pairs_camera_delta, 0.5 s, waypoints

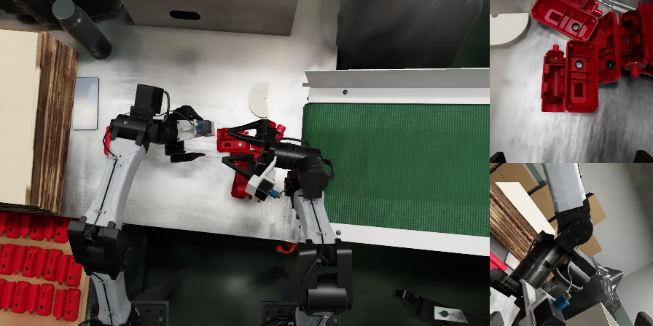R -31 -34 828, -98 -15 -9, 16 -61 -78, 94. L -119 -68 1007, 64 4 77, 5 99 -9, 90. Camera 1083, -1 -12 -99

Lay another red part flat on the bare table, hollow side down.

R: position x=+0 y=+0 z=+0 grip=+1 | L: position x=+42 y=-3 z=+57 rotation rx=-6.7 ry=+8.9 rz=+0.0 grip=-7
